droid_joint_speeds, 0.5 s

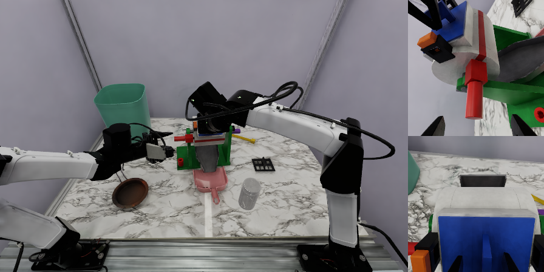R joints 59 116 118 -54 35 38, 347 -18 257, 76 14 -64, 15 -99 -3, 34. L joints -32 80 34 32 21 71, 318 128 194, 58 -78 -21, -42 -7 -90, 61. Camera -176 7 636, 77 -1 -64, 0 -100 1

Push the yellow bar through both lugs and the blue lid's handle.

[0.00, 0.00, 0.01, 0.00, -0.01, -0.01, 0.45, 0.00, 0.00, 0.00, 0.00, 0.00, 0.00, 0.36]
